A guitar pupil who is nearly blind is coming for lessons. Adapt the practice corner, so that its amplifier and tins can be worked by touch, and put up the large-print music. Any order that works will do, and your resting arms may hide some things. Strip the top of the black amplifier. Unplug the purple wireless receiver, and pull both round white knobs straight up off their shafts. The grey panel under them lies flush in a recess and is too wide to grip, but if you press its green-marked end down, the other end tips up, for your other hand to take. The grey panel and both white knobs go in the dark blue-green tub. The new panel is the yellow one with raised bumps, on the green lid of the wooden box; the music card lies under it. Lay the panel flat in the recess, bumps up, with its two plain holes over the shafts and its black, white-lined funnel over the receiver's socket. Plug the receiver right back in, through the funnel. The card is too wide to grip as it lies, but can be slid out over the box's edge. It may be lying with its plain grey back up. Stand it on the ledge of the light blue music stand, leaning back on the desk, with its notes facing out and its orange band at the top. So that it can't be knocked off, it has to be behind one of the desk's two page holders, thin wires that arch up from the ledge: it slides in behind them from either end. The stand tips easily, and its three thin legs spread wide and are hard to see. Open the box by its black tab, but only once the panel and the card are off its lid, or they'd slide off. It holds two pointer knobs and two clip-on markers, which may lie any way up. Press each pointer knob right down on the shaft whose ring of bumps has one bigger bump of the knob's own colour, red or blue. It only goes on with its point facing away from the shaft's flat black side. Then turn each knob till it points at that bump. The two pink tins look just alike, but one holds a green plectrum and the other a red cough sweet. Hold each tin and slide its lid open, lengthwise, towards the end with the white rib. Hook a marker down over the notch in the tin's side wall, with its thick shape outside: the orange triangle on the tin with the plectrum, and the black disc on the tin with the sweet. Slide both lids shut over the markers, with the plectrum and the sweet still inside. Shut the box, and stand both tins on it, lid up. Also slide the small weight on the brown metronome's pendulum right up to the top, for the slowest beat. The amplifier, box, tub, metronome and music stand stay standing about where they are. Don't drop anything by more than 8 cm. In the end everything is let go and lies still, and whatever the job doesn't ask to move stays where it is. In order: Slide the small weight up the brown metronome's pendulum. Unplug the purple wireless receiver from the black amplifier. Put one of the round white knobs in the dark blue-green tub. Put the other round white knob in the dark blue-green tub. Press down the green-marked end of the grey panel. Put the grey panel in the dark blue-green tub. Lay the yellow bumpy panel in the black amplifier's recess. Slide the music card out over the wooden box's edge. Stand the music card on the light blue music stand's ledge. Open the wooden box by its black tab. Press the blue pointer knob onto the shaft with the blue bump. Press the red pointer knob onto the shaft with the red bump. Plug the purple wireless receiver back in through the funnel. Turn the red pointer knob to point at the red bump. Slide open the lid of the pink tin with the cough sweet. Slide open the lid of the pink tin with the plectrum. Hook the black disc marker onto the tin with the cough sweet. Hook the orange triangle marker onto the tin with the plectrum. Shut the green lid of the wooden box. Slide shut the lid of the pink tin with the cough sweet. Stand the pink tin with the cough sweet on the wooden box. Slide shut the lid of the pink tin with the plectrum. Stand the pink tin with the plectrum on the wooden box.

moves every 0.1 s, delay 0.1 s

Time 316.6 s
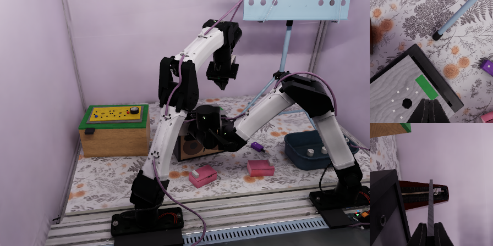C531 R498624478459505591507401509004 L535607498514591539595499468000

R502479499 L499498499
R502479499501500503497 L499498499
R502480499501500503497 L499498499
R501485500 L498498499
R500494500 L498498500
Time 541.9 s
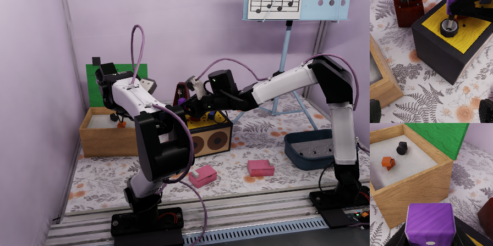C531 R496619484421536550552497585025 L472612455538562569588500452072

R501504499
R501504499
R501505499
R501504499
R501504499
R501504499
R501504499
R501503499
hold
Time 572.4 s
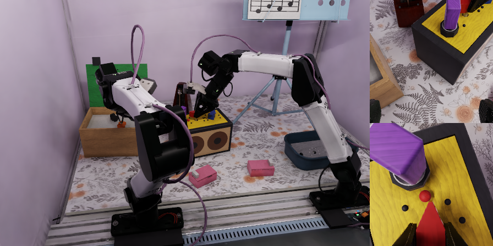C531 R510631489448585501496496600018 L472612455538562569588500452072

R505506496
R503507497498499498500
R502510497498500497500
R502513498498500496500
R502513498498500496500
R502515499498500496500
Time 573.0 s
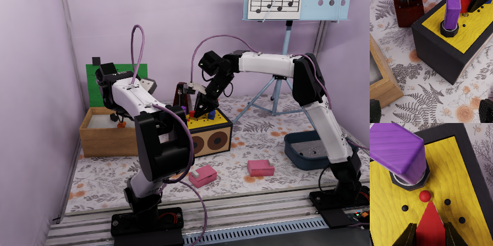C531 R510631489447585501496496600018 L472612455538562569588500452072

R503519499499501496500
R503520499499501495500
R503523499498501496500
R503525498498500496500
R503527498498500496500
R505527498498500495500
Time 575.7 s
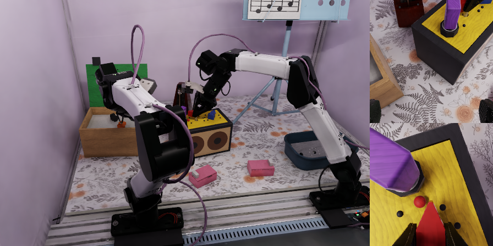C531 R508631490449586500497498600018 L472612455538562569588500452072

R508495494
R508495495
R507496494
R507496494
R507496494
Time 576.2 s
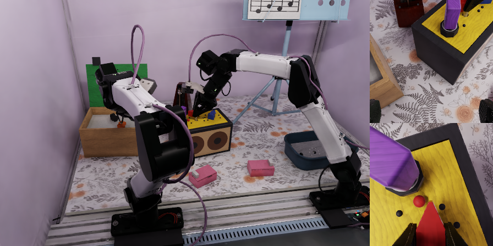C531 R509631490449586501497497600018 L472612455538562569588500452072

R507496494
R507496494
R505496495
R504496496
R502496498
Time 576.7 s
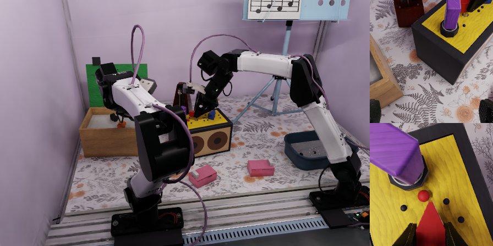C531 R510631489449586501497497600018 L472612455538562569588500452072

R501496498
R498493501502499502500
R498493501
R498494501
R498494501
R498497501
R497500502501500501500
R497503502
R498506502501499502500
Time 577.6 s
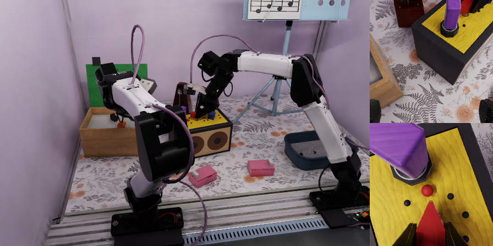C531 R511632488451587500497498600018 L472612455538562569588500452072

R498507502
R498509501
R497509500
R498509500
R498509500
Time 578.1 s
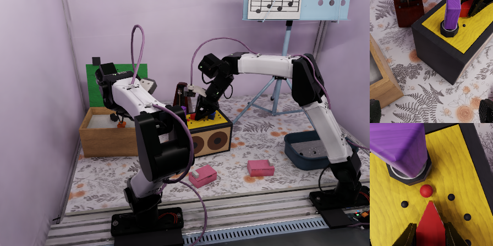C531 R511634488450586500497498600018 L472612455538562569588500452072

R498509500
R498510500
R498510500
R498510500
R498507500
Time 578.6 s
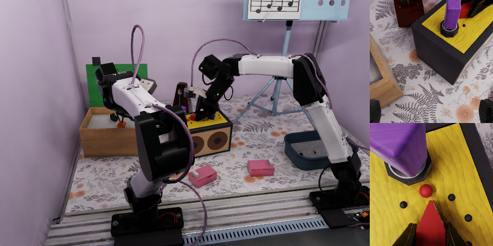C531 R511635489449586501497497600018 L472612455538562569588500452072

R498504500
R498503500
R498500500
R498497500
R498497500
R498497500
R498500500
R498501500
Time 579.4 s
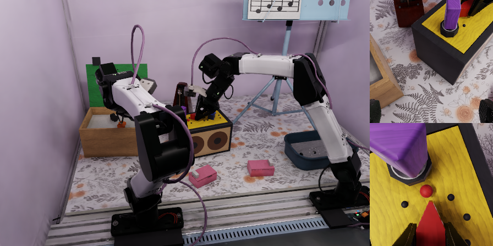C531 R511634488449586501497497600018 L472612455538562569588500452072

R498502500
R497501500
R498502500
R498505500
R497508501
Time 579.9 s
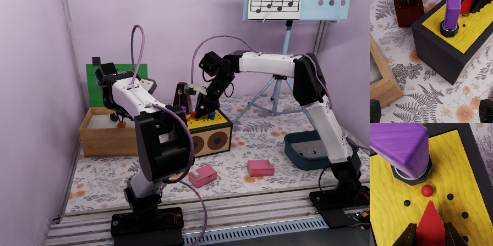C531 R511632488449586501496496600018 L472612455538562569588500452072

R497508500
R497507500
R498504500
R498501500
hold
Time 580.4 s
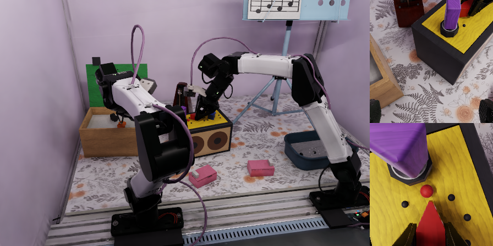C531 R511634488450586500496497600018 L472612455538562569588500452072

hold
R499504501
R499507501
R499510501
R499512500
R499513500501500500500
R501516502
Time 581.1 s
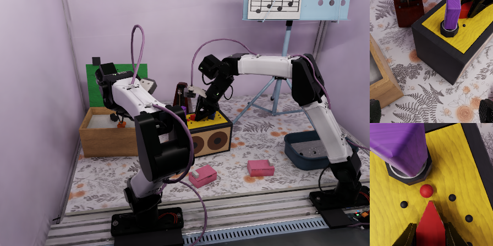C531 R511635488449586499496498600018 L472612455538562569588500452072

R501516502
R501516502
R501513502501501497500
R501510502501501497500
R501507502501501497500
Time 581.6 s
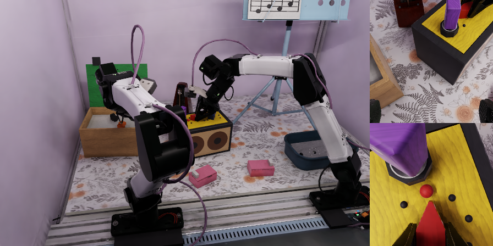C531 R511635489447585500496498600018 L472612455538562569588500452072

R501505502501501497500
R501502502501501497500
R501499502501501497500
R501500502501501497500
hold
R501500502
R501500502
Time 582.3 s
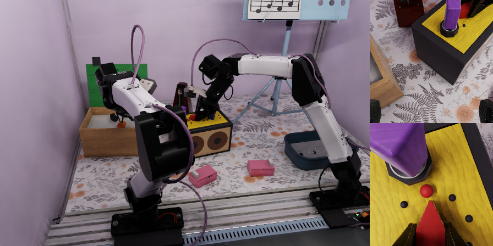C531 R511635488448586499496499600018 L472612455538562569588500452072

R501500502
R501500502
hold
hold
hold
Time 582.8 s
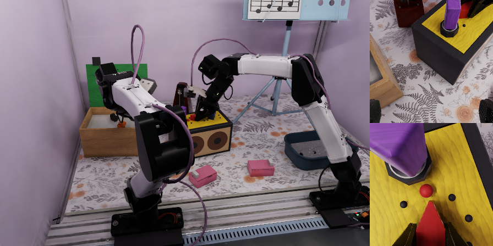C531 R511635489449586499496498600018 L472612455538562569588500452072

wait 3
R500501501
R500503501
R500505501500500499500
R500507500
R500507500500498498500
R500507500500496498500
R500507500500494498500
R500507500500492499500
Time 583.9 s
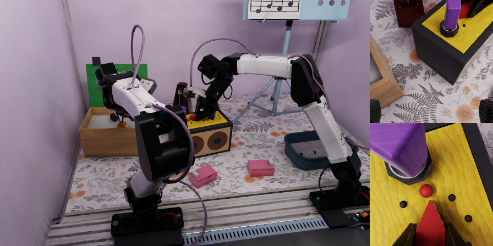C531 R511635489450587499495498600018 L472612455538562569588500452072

R500507500500491499500
R500507501500491500500
R500507499499490500500
R499507499499490501500
R499510499498492501500
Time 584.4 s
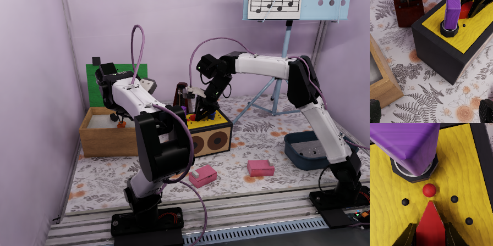C531 R511635489452588497486496599018 L472612455538562569588500452072

R499512499498494501500
R499512499497496501500
R499512499497497501500
R499509499497498501500
R499506499497498501500
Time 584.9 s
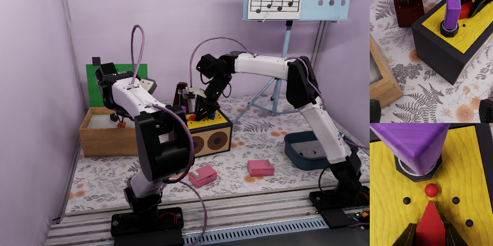C531 R511635489452588496482495598018 L472612455538562569588500452072

R499503499497498501500
R499500499497498501500
R499500499497498501500
R499501499497498501500
R499501499498499502500
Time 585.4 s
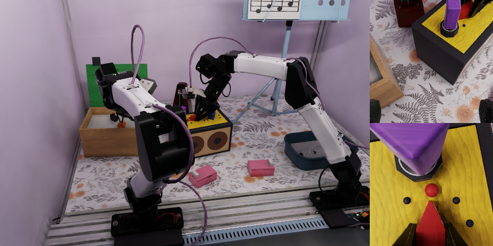C531 R511635489453588495482496598018 L472612455538562569588500452072

R499501499498499502500
R499501499498499502500
R499501499498499502517
R499501499498499502517
R499501499498499502513
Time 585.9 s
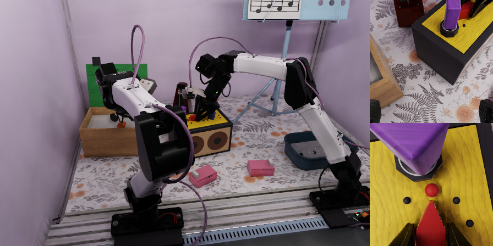C531 R511635489453588495482496598027 L472612455538562569588500452072

R499500499498499502500
hold
R498500499
R502490499
R507480500
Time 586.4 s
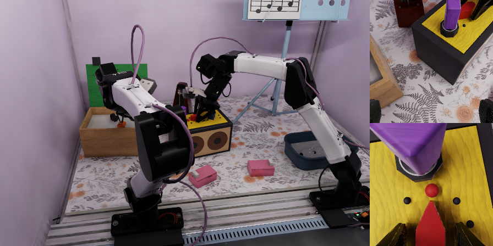C531 R511635488452587493481497598034 L472612455538562569588500452072

R512470501
R514461502
R511468501
R509482497
R507495495498499497500
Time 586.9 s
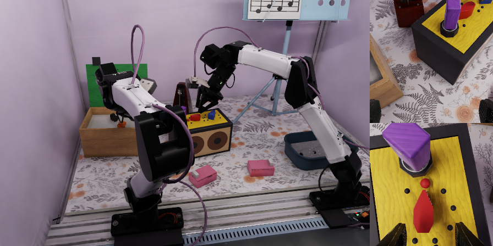C531 R513626490450586494481496598034 L472612455538562569588500452072

R505499494498499497500
R503497496
R502494497
R501492498
R500494499
